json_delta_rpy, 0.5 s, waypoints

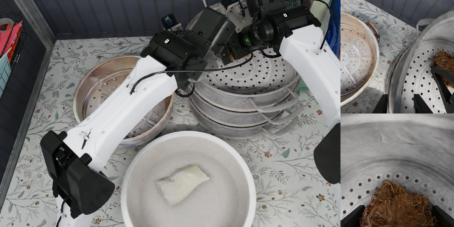R 546 -74 186, 51 34 -79, 54 -84 -2, 92. L 448 35 226, 62 7 -78, 39 -89 23, 37. Camera 3 1 793, 48 11 -87, 6 -99 -10

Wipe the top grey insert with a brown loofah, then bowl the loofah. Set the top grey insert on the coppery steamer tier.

{"right": {"position": {"x": -0.4, "y": -0.2, "z": -2.4}, "rotation": {"roll": -0.5, "pitch": 0.0, "yaw": 0.0}, "grip": 0.36}, "left": {"position": {"x": 0.2, "y": 0.4, "z": -0.4}, "rotation": {"roll": -0.1, "pitch": 0.3, "yaw": 0.2}, "grip": 0.00}}
